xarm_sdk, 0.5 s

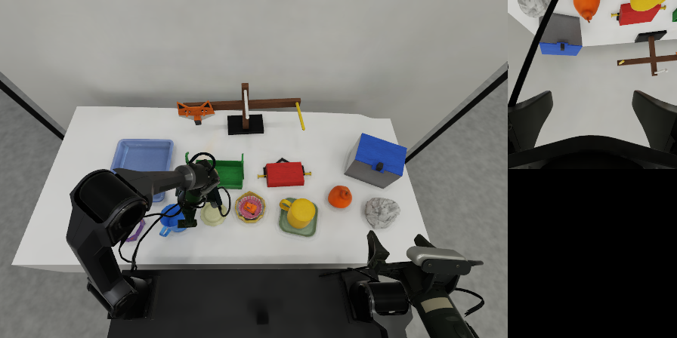R 109 -310 323, 89 0 -45, 4 100 7, 99. L 234 224 102, -11 48 -87, 97 23 0, 99. Camera -4 5 859, 46 -1 -89, 2 -100 2
right.set_servo_cartesian([109.4, -309.7, 322.5, 171.5, 63.2, 170.2])
right.set_gripper_position(850)
left.set_servo_cartesian([234.0, 224.3, 101.8, 179.9, -29.3, 103.2])
left.set_gripper_position(844)

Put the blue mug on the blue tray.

right.set_servo_cartesian([109.4, -309.8, 322.6, 171.6, 63.2, 170.3])
left.set_servo_cartesian([226.5, 225.1, 97.9, 180.3, -30.4, 107.0])
left.set_gripper_position(850)
